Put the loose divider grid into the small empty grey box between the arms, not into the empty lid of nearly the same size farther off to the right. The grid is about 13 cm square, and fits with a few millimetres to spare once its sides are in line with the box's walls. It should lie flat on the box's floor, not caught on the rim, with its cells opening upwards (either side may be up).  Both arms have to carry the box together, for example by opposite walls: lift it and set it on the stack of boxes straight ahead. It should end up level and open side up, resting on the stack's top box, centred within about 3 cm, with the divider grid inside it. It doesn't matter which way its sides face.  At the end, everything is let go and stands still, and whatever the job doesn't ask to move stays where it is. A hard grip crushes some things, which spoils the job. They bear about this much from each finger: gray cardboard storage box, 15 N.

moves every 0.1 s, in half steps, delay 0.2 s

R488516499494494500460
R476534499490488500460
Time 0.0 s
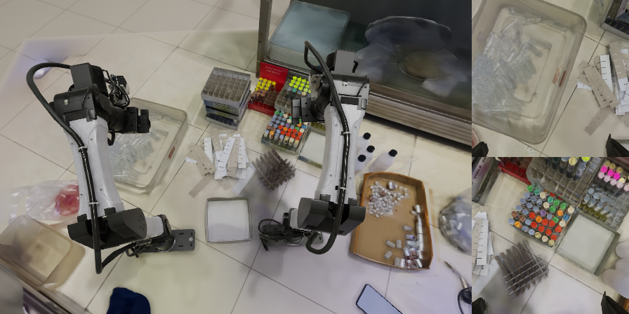C562 R552649365500589546600500502092 L422648360500588548600499502092

R462554498484482499463
R454564500482476497480
R456560500482476495491
R460564500482476495500
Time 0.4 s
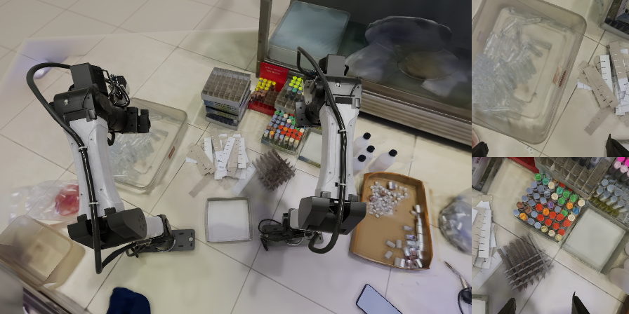C562 R548655364496592539600501508039 L422648360500588548600499502092

R460568502482474493500
R462564500482476493500
R464568500482474493500
R466570500482474491500
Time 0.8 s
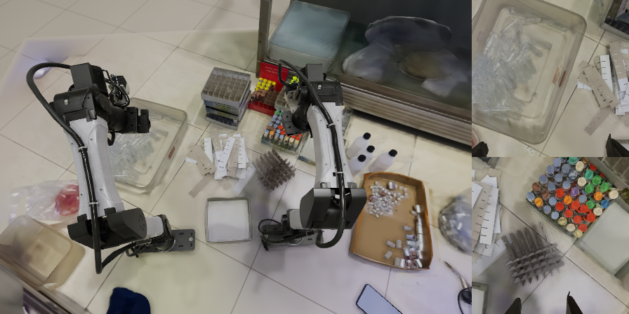C562 R540667364493596528598501520034 L422648360500588548600499502092

R468568499482474491500
R470570499482474491500
R472572499482474491500
R474570499482474491500
